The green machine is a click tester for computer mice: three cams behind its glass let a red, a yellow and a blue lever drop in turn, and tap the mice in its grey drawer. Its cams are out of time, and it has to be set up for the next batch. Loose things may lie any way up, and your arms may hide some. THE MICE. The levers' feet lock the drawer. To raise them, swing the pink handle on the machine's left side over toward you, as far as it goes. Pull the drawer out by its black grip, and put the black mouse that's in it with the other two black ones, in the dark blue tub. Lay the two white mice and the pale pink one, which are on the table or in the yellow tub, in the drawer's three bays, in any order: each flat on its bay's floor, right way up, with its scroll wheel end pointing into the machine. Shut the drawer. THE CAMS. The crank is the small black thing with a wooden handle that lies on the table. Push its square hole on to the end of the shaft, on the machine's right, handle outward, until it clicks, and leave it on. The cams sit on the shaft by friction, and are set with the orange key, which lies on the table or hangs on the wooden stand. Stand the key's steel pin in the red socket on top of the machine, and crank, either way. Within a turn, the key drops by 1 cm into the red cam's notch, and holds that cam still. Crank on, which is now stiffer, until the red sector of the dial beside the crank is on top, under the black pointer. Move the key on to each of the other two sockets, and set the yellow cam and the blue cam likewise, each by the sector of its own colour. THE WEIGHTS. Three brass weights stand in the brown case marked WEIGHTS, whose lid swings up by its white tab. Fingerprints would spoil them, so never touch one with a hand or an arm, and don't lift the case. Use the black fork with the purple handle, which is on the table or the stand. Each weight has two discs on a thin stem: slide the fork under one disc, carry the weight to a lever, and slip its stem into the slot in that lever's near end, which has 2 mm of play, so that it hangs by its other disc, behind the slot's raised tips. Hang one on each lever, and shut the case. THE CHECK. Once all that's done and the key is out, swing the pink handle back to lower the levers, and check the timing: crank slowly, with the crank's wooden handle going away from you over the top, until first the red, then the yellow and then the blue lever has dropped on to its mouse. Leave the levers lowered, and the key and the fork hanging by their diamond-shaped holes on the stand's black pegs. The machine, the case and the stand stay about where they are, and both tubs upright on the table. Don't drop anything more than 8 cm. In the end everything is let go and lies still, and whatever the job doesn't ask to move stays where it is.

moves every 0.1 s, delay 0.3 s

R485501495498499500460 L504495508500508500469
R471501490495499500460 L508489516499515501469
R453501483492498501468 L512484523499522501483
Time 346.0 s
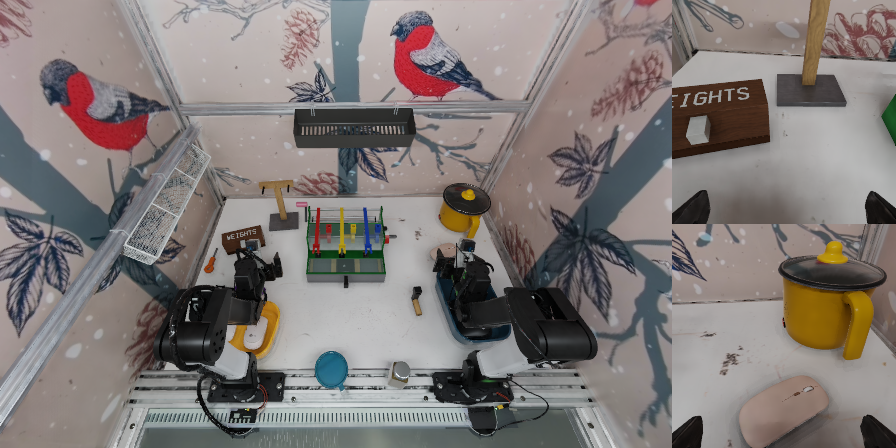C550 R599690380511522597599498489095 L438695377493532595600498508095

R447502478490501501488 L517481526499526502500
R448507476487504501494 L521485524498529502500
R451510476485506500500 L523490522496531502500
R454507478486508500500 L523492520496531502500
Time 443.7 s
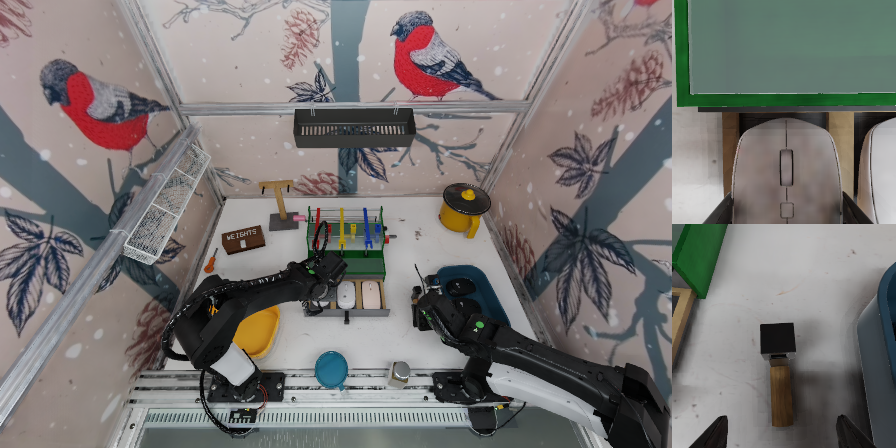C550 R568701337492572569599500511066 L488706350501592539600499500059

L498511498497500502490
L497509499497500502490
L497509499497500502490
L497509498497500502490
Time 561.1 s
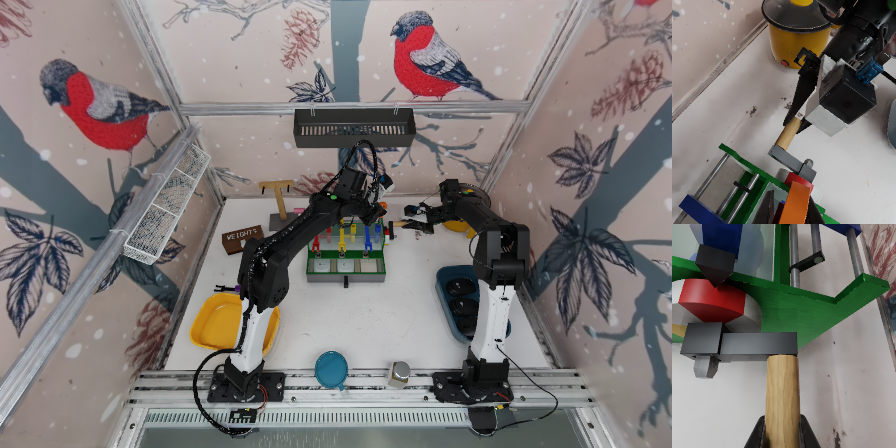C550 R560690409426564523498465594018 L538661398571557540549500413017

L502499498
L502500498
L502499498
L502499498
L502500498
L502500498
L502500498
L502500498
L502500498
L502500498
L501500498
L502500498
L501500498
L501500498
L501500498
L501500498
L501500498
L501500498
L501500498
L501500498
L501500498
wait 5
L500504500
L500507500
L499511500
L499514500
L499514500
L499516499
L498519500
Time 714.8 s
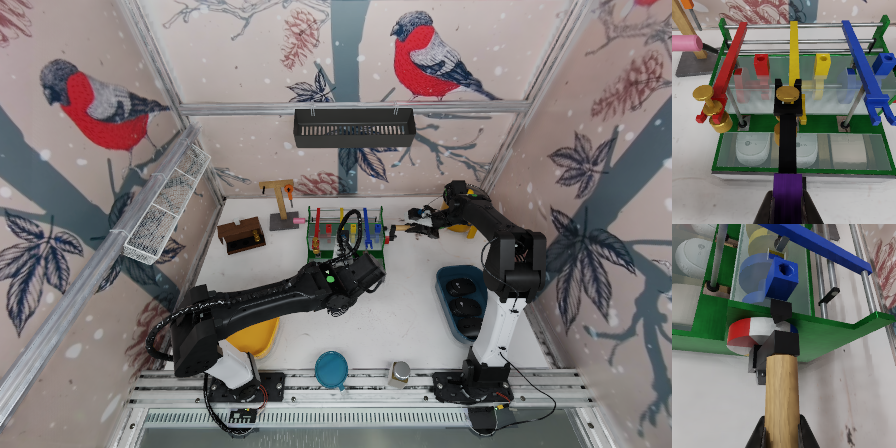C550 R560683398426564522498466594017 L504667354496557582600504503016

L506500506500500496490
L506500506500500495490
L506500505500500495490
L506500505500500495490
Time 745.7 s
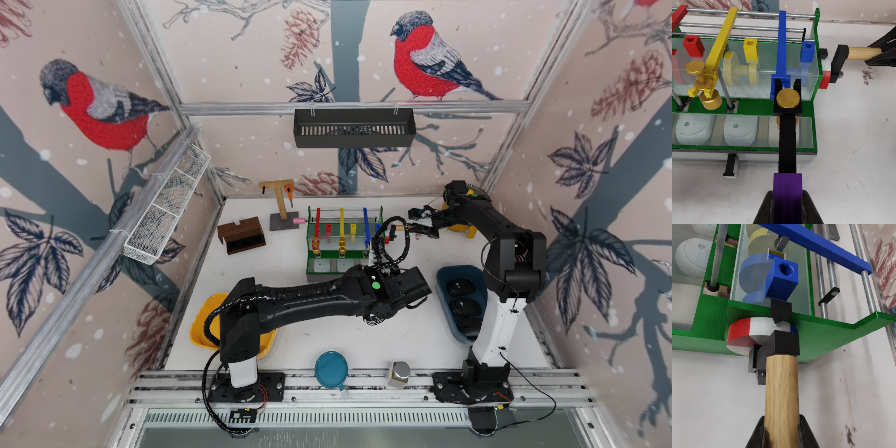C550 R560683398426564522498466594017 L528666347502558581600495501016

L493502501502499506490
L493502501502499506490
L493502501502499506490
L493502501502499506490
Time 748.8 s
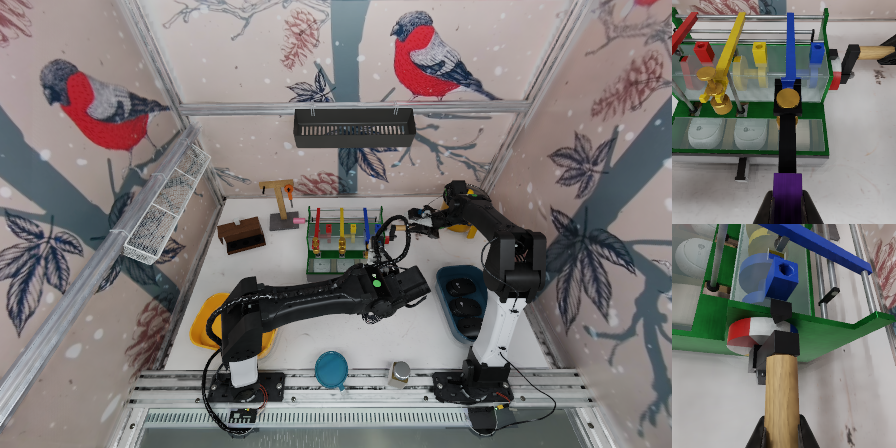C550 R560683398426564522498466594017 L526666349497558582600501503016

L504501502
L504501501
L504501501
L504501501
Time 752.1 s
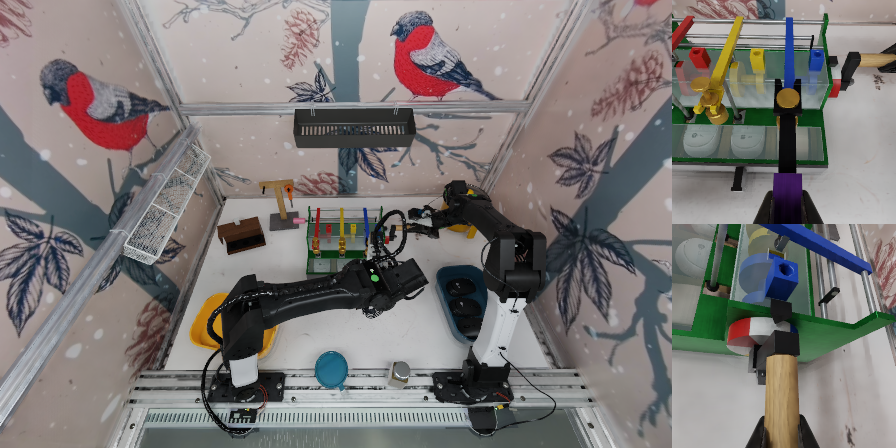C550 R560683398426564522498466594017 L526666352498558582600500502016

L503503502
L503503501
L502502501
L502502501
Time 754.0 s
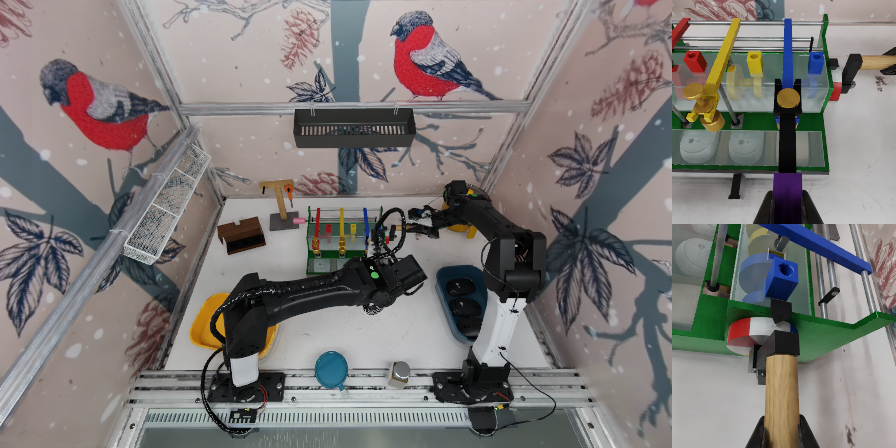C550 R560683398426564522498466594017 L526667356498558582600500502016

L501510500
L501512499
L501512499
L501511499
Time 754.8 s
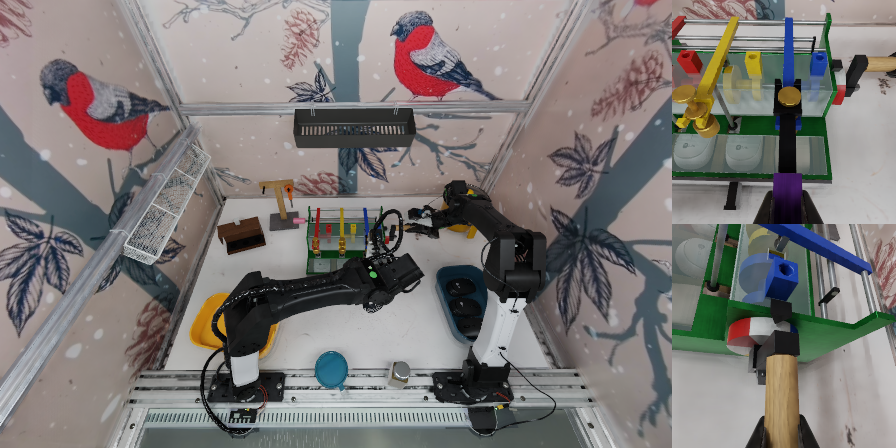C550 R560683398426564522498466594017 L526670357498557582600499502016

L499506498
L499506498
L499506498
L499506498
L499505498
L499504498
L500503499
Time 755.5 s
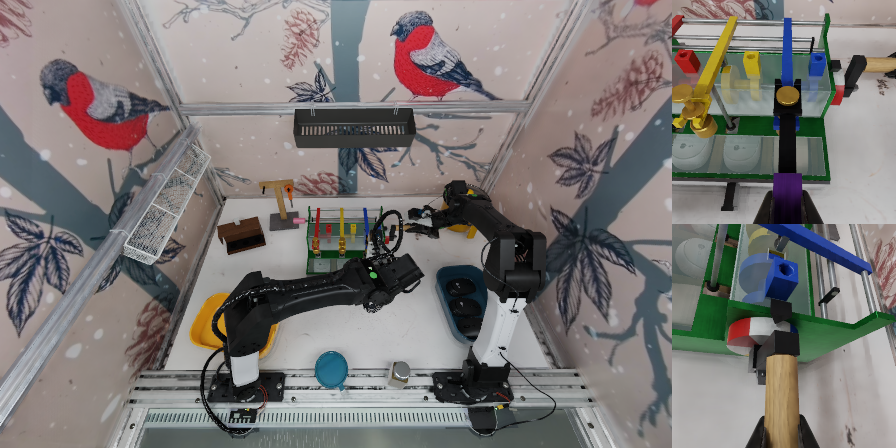C550 R560683398426564522498466594017 L526671357498557582600499502016

L500503499
L500502499
L500503499
L500503499
L500503499
L500502499
L500502499
L500502499
L500502499
L500502499
L500502499
L499502499
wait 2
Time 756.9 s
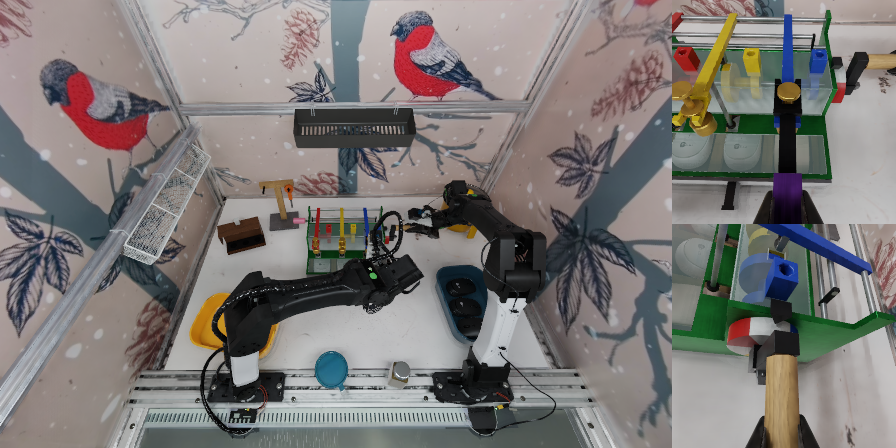C550 R560683398426564522498466594017 L526671357499557582600499502016

hold
hold
hold
hold
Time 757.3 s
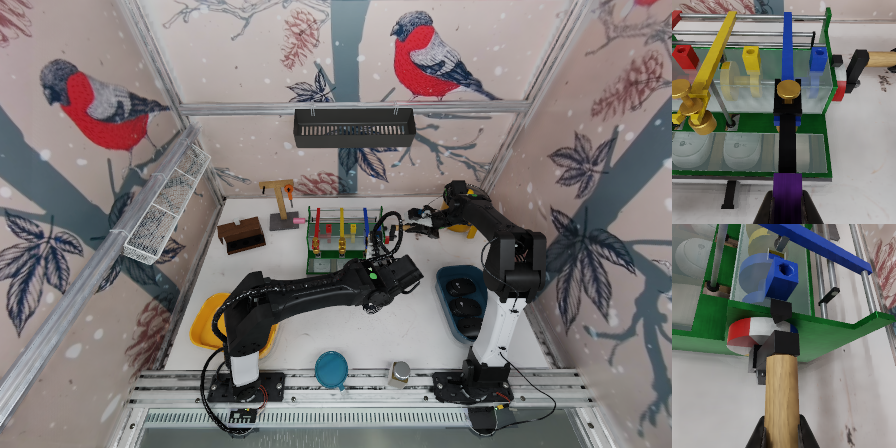C550 R560683398426564522498466594017 L526671357499558582600500502016

hold
L500499494
L500498488
L499496478
L499494470
L492490458501497498490
L484486452502495498490
L458487465501489497490
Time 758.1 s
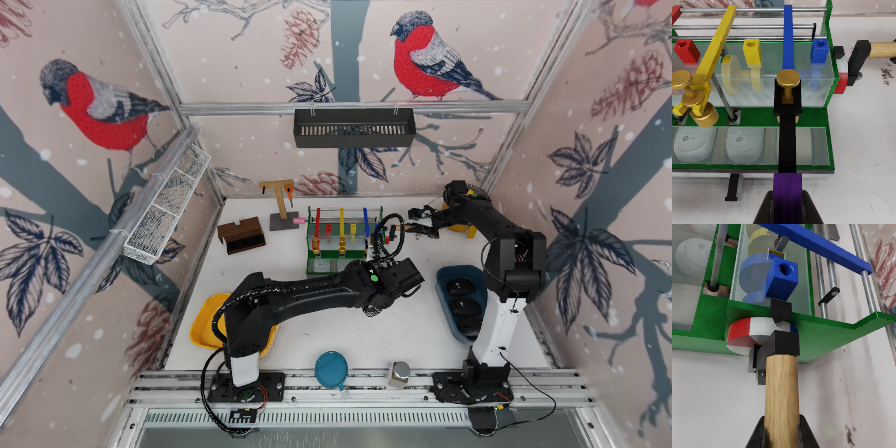C550 R560683398426564522498466594017 L527673352498559581600502501016

L435487483503483497490
L419489500503478497490
L416489506504476497490
L419491507504477497490
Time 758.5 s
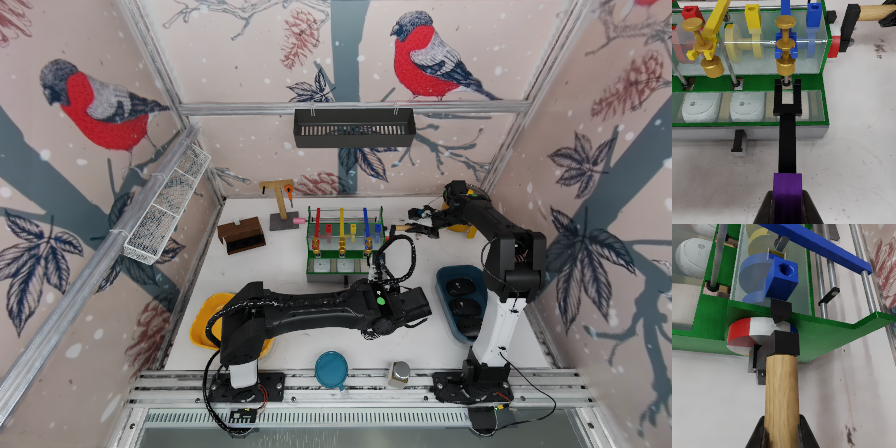C550 R560683398426564522498466594017 L521674339496561579600502504016

L421494505504478497490
L422496506504478498490
L424497508504477498490
L427500510504476499490
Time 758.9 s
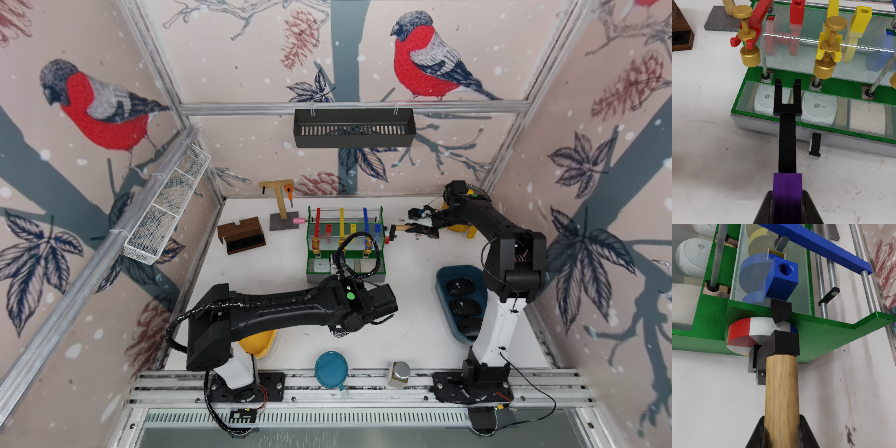C550 R560683398426564522498466594017 L496674341479562576596501526016

L429503511503475499490
L432507513503475499490
L434508515503474499490
L441510518503475498490
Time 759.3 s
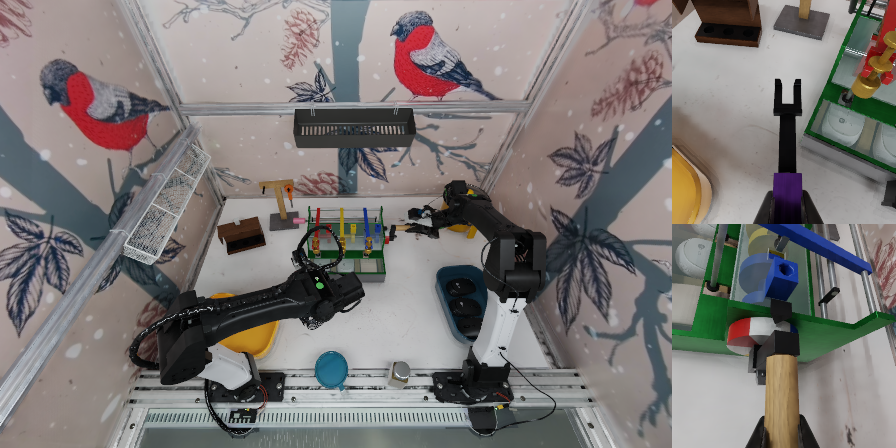C550 R560683398426564522498466594017 L472677344461562568586500550016

L446511520503475498490
L451514521502476499490
L455518522501476499490
L457521523500477499490
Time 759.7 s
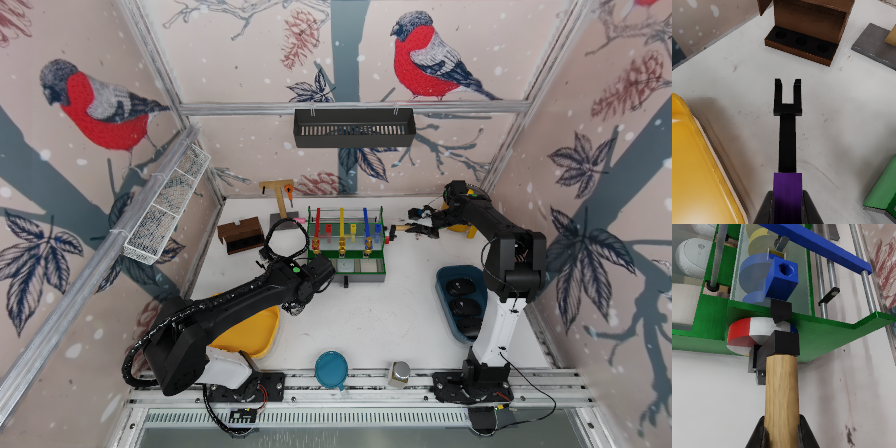C550 R560683398426564522498466594017 L450681349442562553566499575016

L458519524501476498490
L459516526502476498490
L460513529504476498490
L462517528504476498490
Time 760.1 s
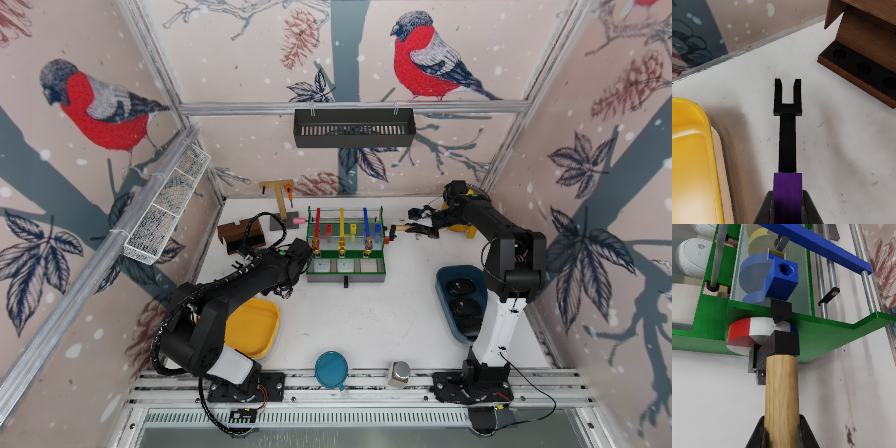C550 R560683398426564522498466594017 L433690354429563531542503591016

L463521525504476498490
L476529517504483499490
L487534510504489499490
L497532505504495500490
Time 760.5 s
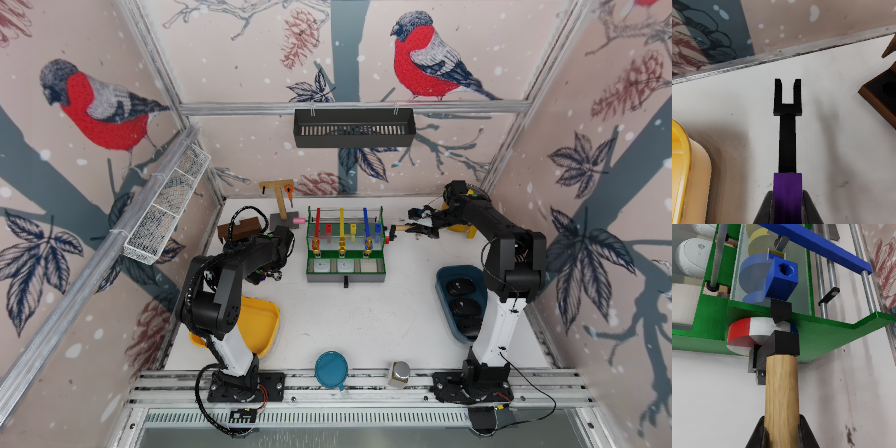C550 R560683398426564522498466594017 L419697363424564511517504598016

L500529503504497500490
L501524502504499500490
L501519502503499500490
L501511502503499500490
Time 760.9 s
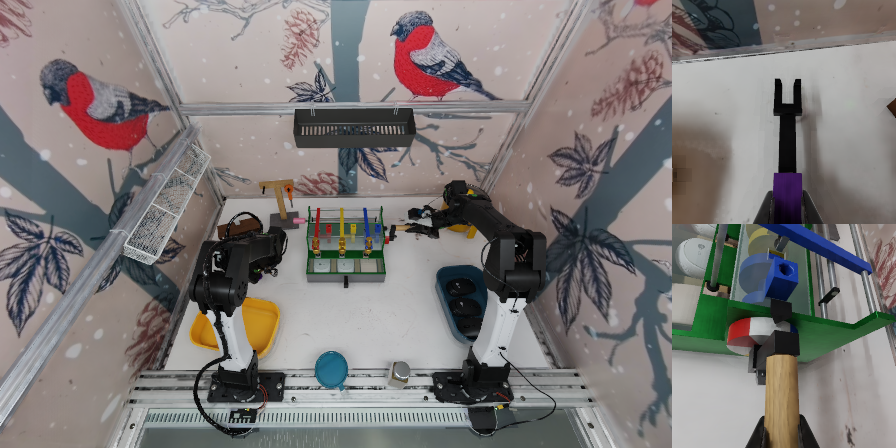C550 R560683398426564522498466594017 L415708364423564505509503600016

L501506502
L501502500
hold
L501501498
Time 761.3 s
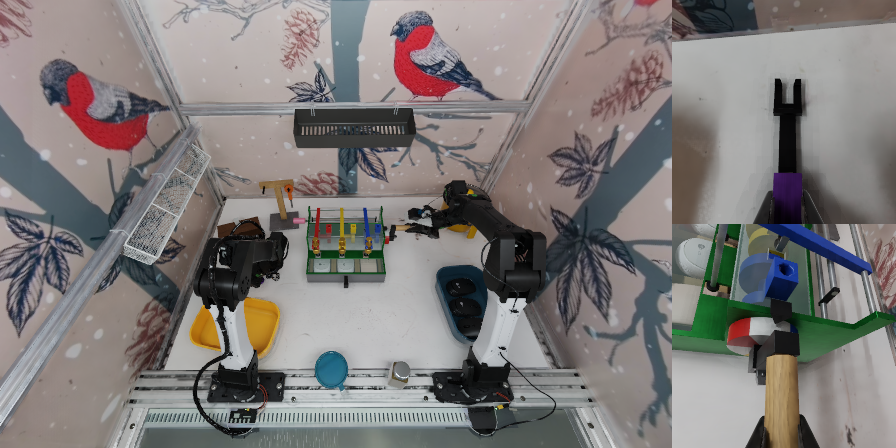C550 R560683398426564522498466594017 L415713365423564506509500600016

L501501497
L501501497
L501501497
L501501497
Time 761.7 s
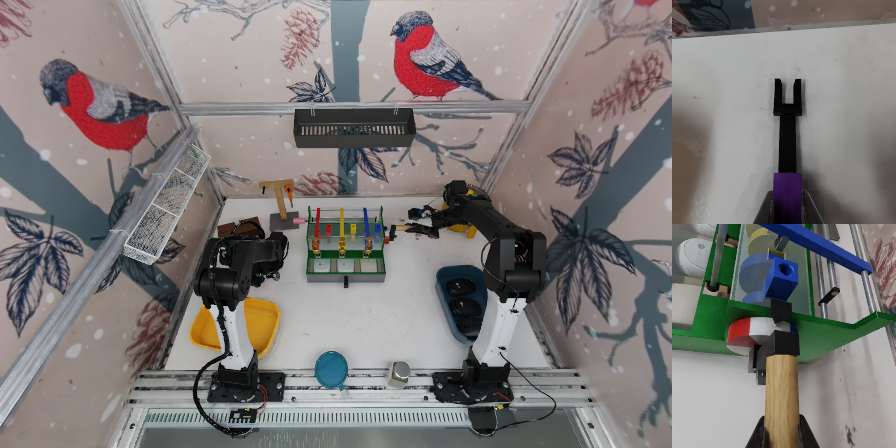C550 R560683398426564522498466594017 L415713366424564507509499600016

L501501497
L501501497
L500501497
L499500497
L499499497
L500499498
L500499498499500501524
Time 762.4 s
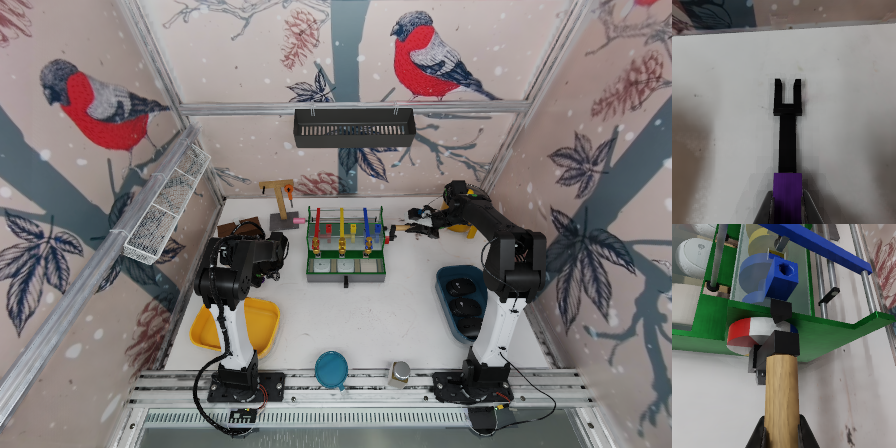C550 R560683398426564522498466594017 L415713366423564507508499600016

L500499498499500501524
L499499498498500501518
L499499498
L499499498
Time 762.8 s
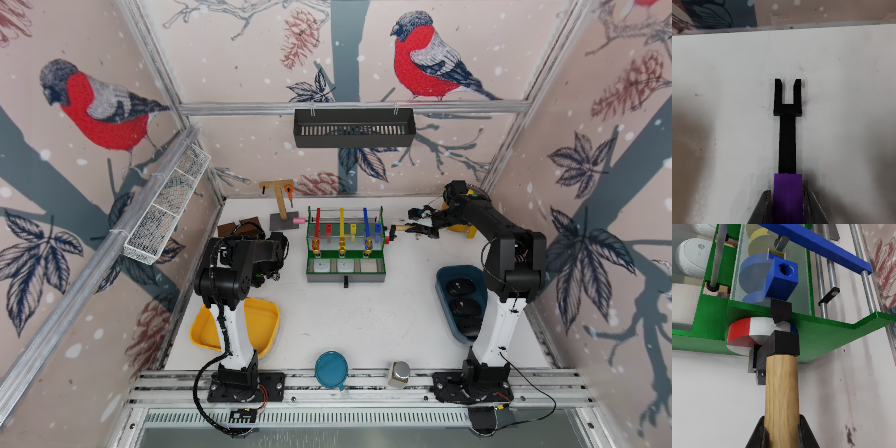C550 R560683398426564522498466594017 L415713366423564507507498600038

hold
hold
hold
L500485500
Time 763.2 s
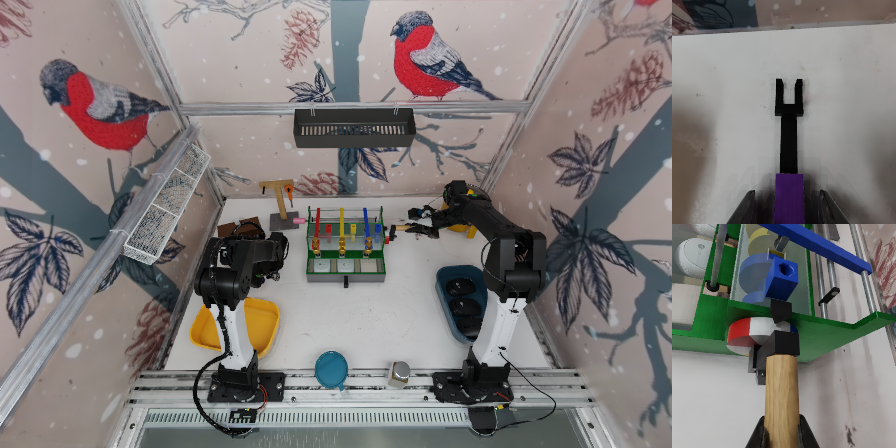C550 R560683398426564522498466594017 L415713365423564506507499600039

L500472501
L500463502493508499500
L501457503487515497500
L503465502477524495500
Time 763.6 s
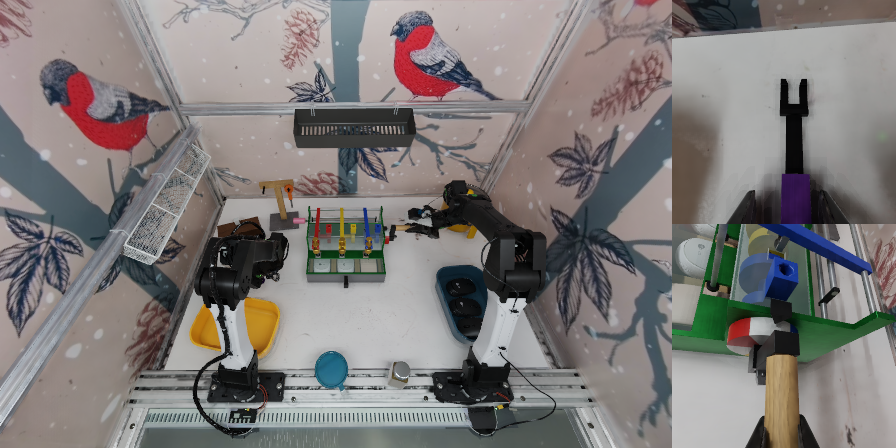C550 R560683398426564522498466594017 L415712364423564504507503600039

L505477501468530493500
L505489499462535492500
L505493498460537491500
L505492500462539490500
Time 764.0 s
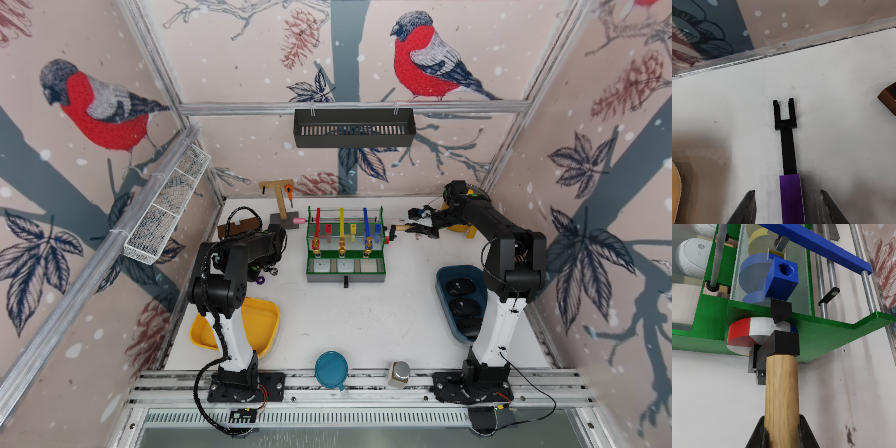C550 R560683398426564522498466594017 L416702366425566506525518595039

L506491503464541490500
L507491504465542489500
L507491504467544489500
L507491504468545488500
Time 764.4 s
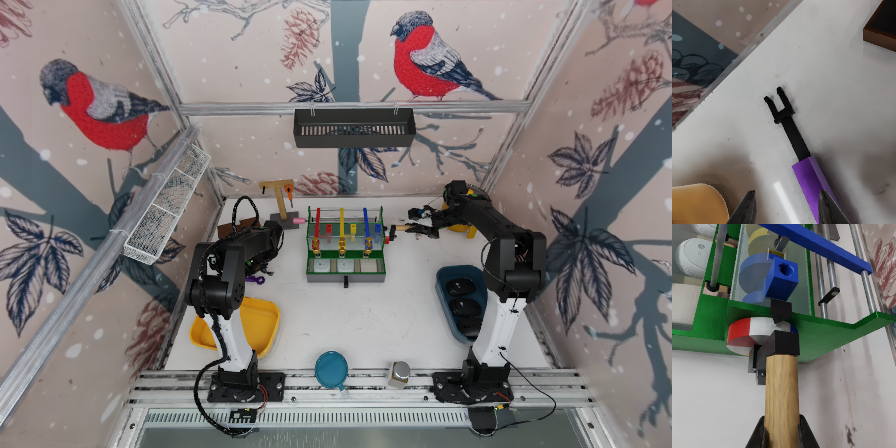C550 R560683398426564522498466594017 L417703364433574502559552561039

L507491504469546488500
L508490506472546488500
L508490507473547488500
L508491507475548488500
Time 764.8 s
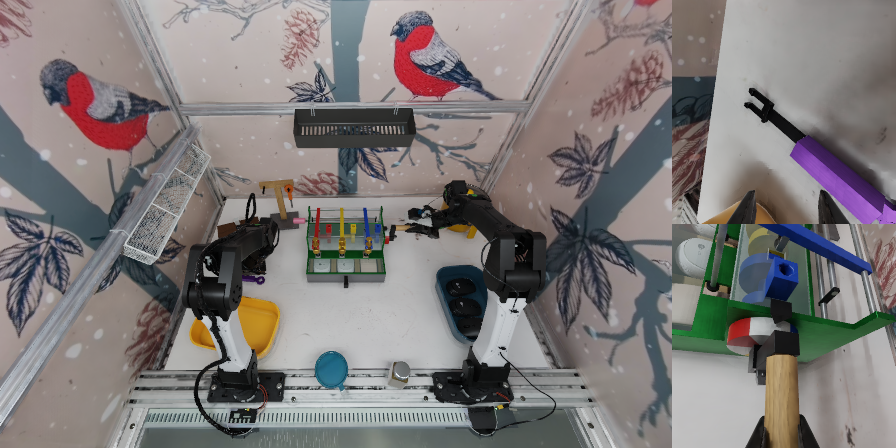C550 R560683398426564522498466594017 L417703363440580499579559518039

L508490507476549487500
L508490507478550487500
L509490508480551487500
L509490508482552487500
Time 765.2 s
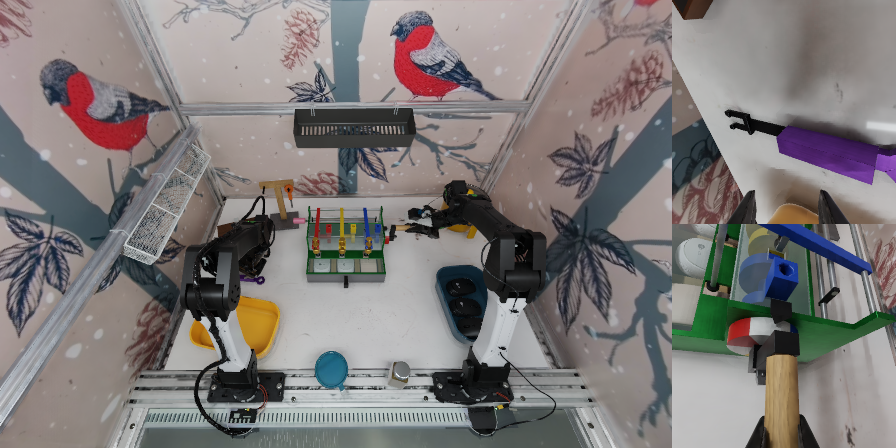C550 R560683398426564522498466594017 L418703363448586498581548466039

L509491509483553487500
L509492509484553487500
L509492509485554486500
L510492510487554486500
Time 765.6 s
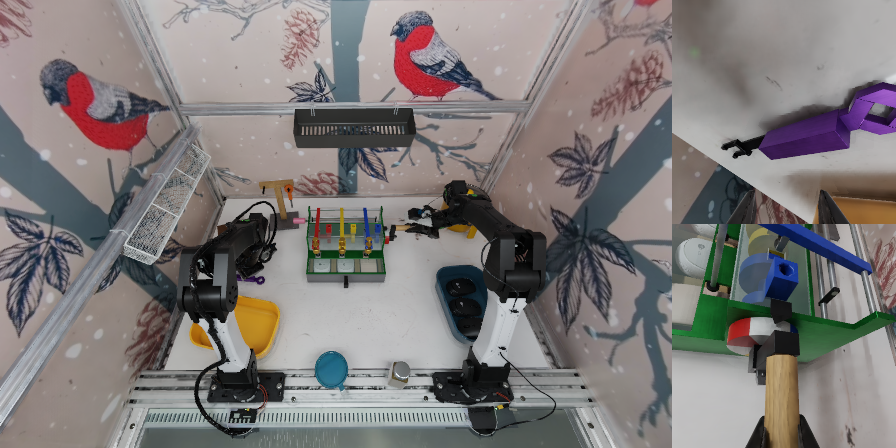C550 R560683398426564522498466594017 L419704363457590498558525423039

L510493510488554486500
L510503509493542488500
L509512509497530491500
L508511509501518493500
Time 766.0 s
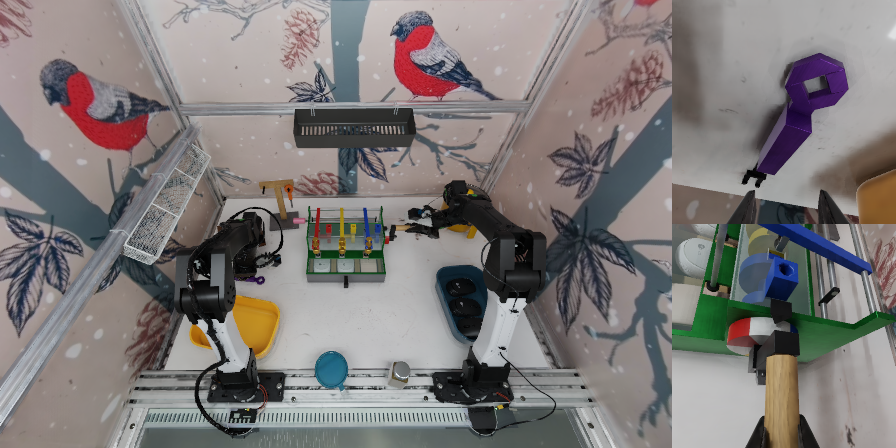C550 R560683398426564522498466594017 L420705363466594497516503401039

L507508507502511494500
L505503508503506495500
L505502507503504495500
L504502505503502496500
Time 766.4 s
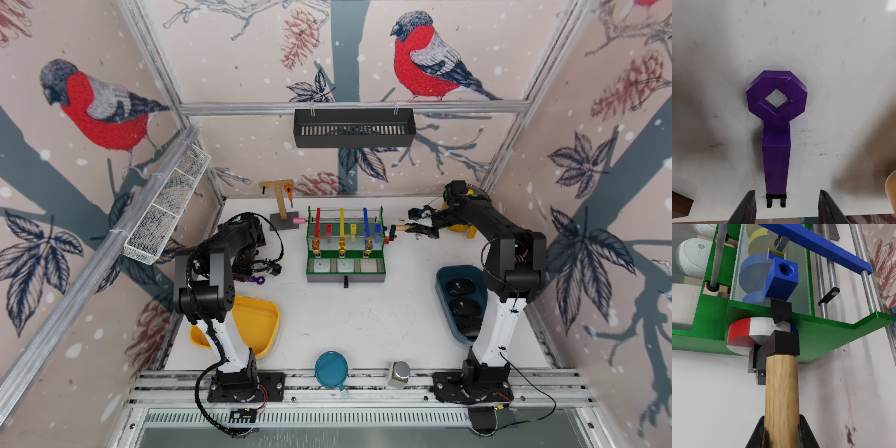C550 R560683398426564522498466594017 L421707364470596499493497400039

L504502505503502496500
L505502505502501496500
L505502504502501496500
L504502504502501496500
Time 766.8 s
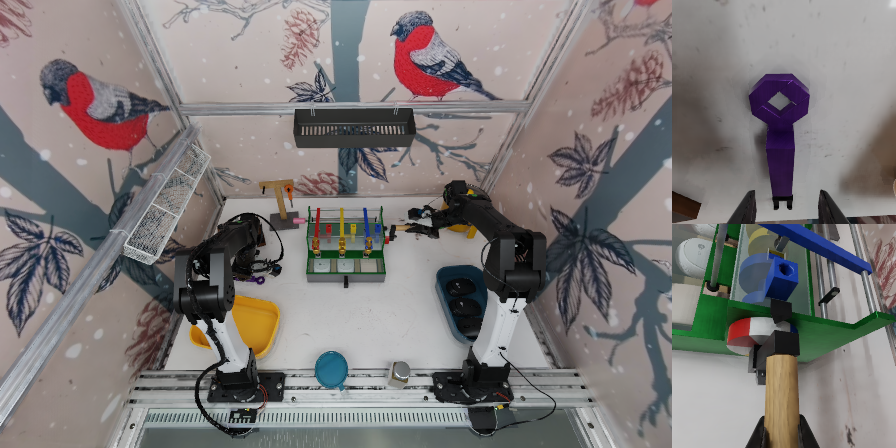C550 R560683398426564522498466594017 L421707364471596500491498400039

L504502504502501496500
L505502504502501496500
L504502504502501496500
L504502504502501496500
L505502504502501496500
L504502504502501496500
L504502504502501496500
L504502504502501496500
L504502504502501496500
L504502504502501496500
L504501504502501496500
L503501503502501497500
L502501502
hold
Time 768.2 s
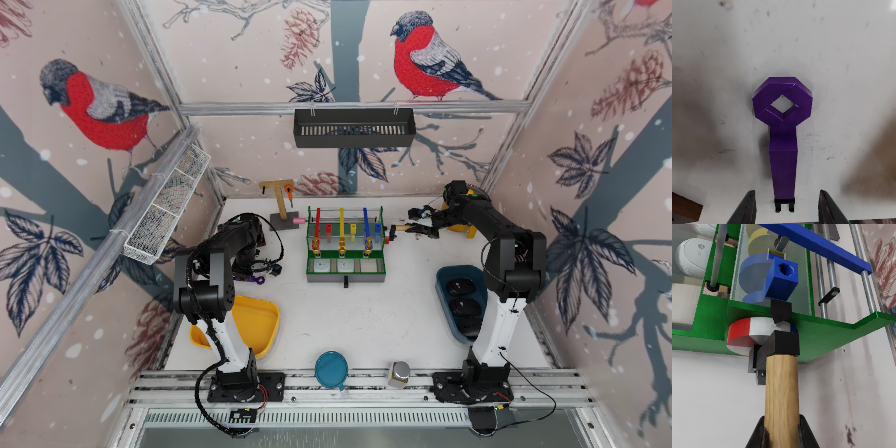C550 R560683398426564522498466594017 L422707365473596501490499400039

hold
hold
hold
hold
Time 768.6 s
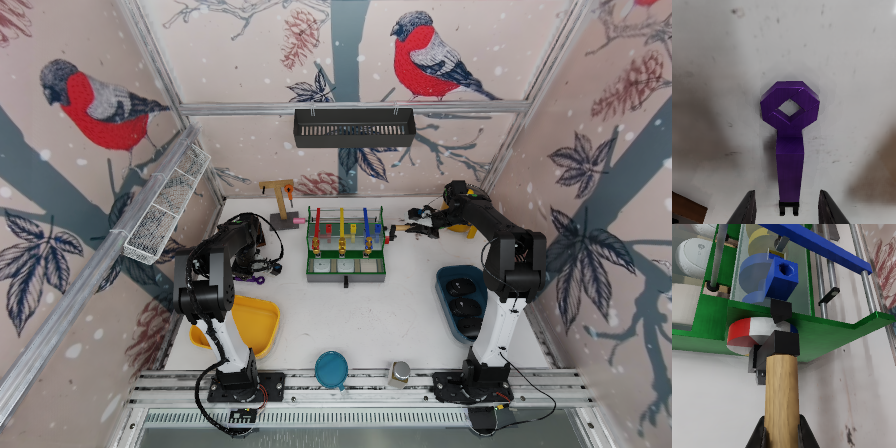C550 R560683398426564522498466594017 L422707365474597502490500401039

hold
hold
hold
L500504499499499500500
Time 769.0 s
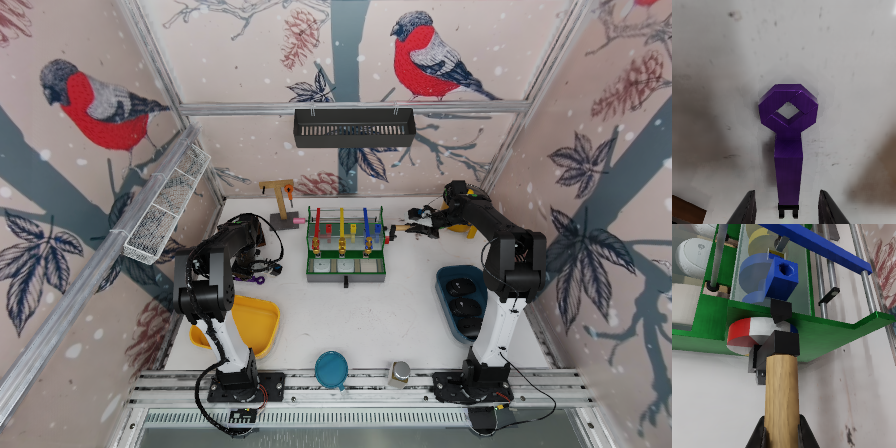C550 R560683398426564522498466594017 L422708365474597502490500401039

L499509497
L499511497498498500500
L499513497
L499512500
L500512500
L500511500
L500512500
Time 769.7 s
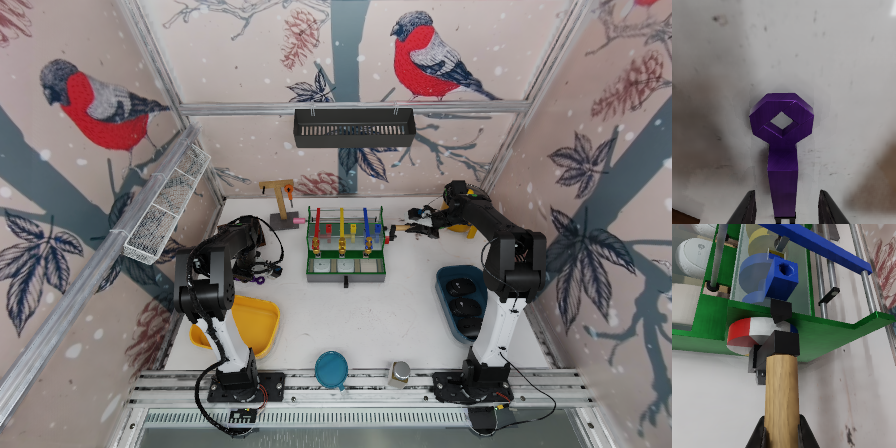C550 R560683398426564522498466594017 L422711364475597501490498401039

L500511500
L500509500
L500506501
L500504501
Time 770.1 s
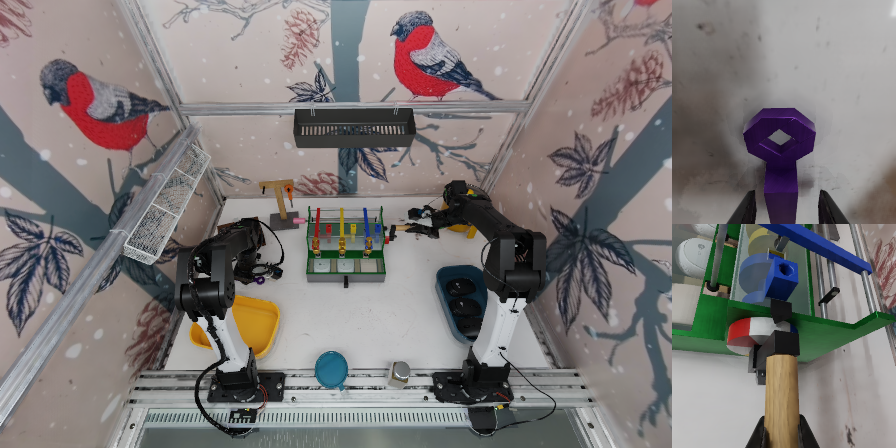C550 R560683398426564522498466594017 L422713364475597501490498401039

L500503500
L500503500
L500503500
L500503500
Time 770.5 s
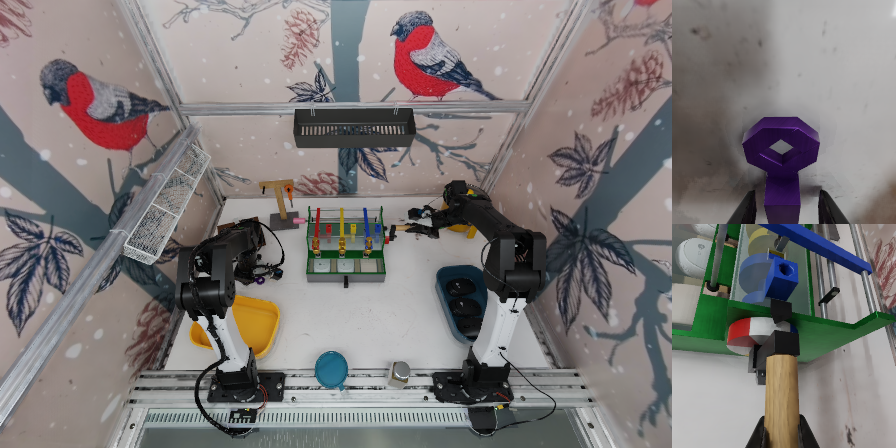C550 R560683398426564522498466594017 L422714364475597501490498401039

L500503499
L500503499
L500503500
L500502500
L500502500
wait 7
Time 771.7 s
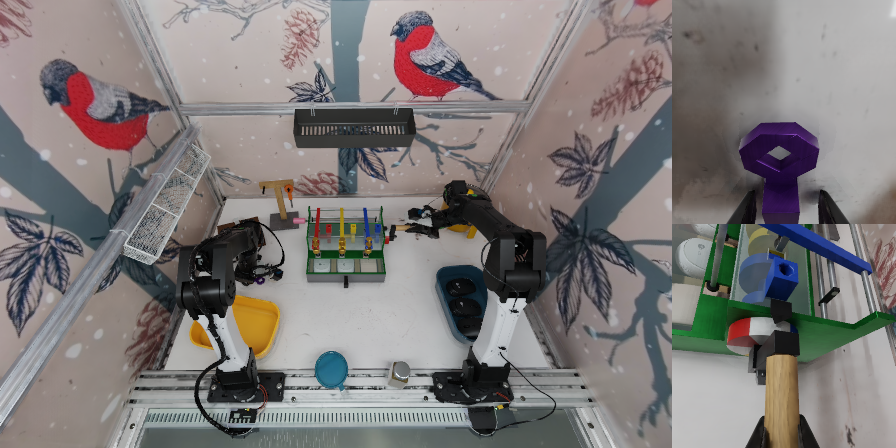C550 R560683398426564522498466594017 L422715364475597500491498400039

L500500501500500500494
L500500501500500500494
L500500501500500500488
L500500500500500500488
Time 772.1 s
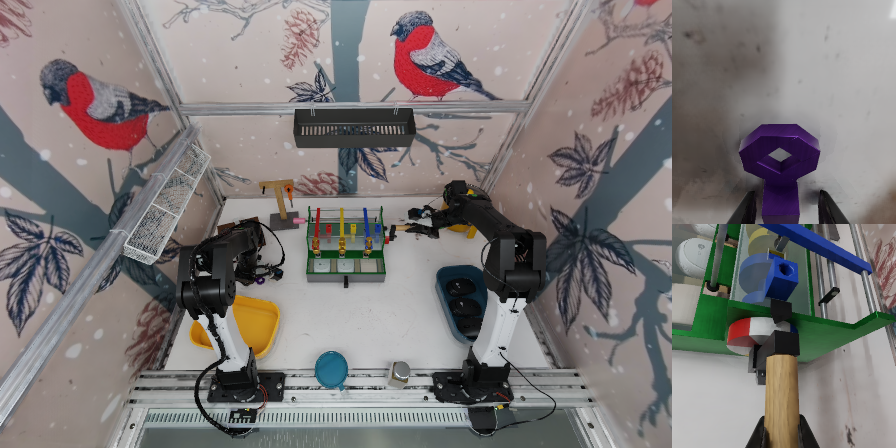C550 R560683398426564522498466594017 L422715364475597500491498400035

L500500500500500500488
L500500499499500500488
L500500499499500500489
L500500499499500500491
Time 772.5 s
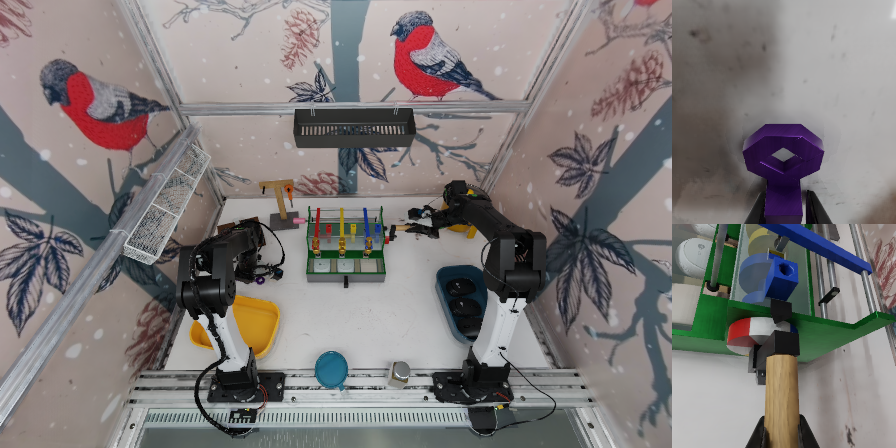C550 R560683398426564522498466594017 L422715364475597501492498400020

L500500499499500500494
L500500499499500500494
L500500499499500500504
hold
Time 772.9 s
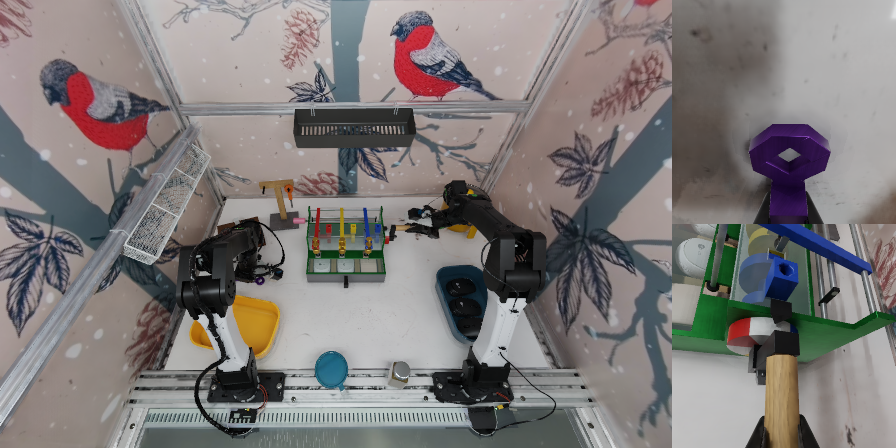C550 R560683398426564522498466594017 L422715364475597501492498400016

hold
hold
hold
hold
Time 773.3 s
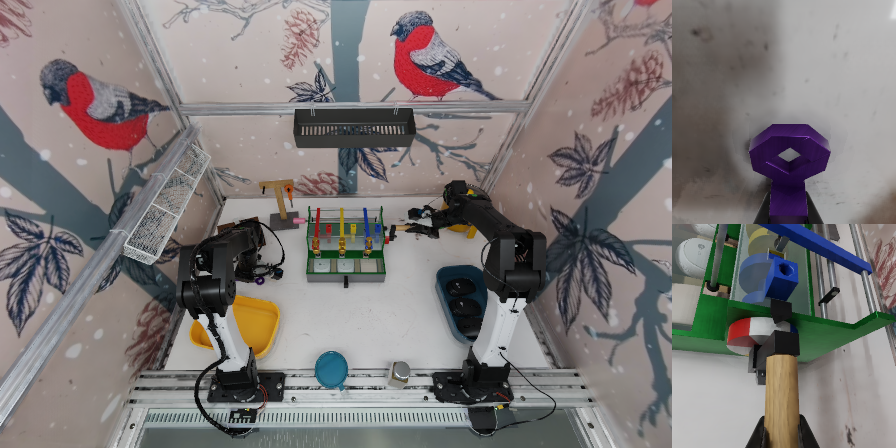C550 R560683398426564522498466594017 L422715364475597500492498400016

L500485499
L500471499
L507454504506495499500
L515441508513490498500
L527440511523481497500
L537445514530474495500
L540456517533470492500
